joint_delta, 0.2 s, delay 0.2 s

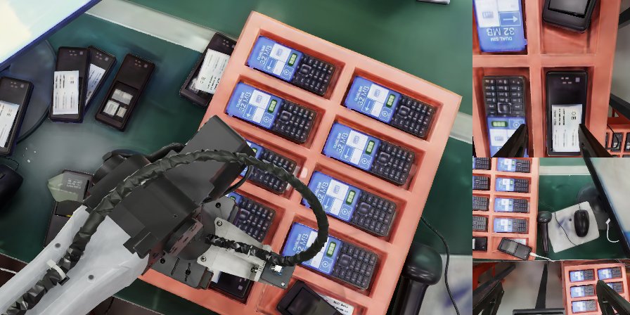R joints -13 77 98 -83 -5 -11, 277 -248 322, 48 -2 -88, -2 -100 1, 93. L joints -21 109 87 -63 14 72, 333 24 110, -1 -26 -97, -100 7 0, 52. Camera 282 -24 815, 23 8 -97, 34 -94 0

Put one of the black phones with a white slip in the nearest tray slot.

L504597649440497515507
